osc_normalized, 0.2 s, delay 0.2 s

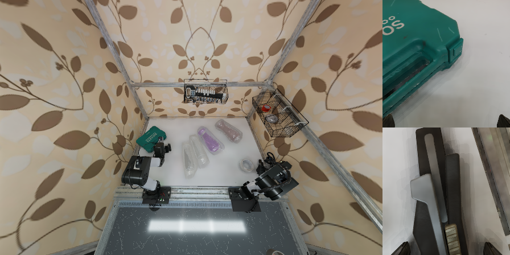R 150 -501 14, 32 -11 -94, -34 -94 0, 68. L 364 316 57, 84 15 -52, 17 -99 -3, 95. Camera -112 46 906, 62 2 -78, 1 -100 -2

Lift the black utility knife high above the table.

[0.000, 0.000, 0.000, 0.007, 0.000, -0.003, 0.44, 0.000, 0.000, 0.000, 0.000, 0.000, 0.000, -1.00]
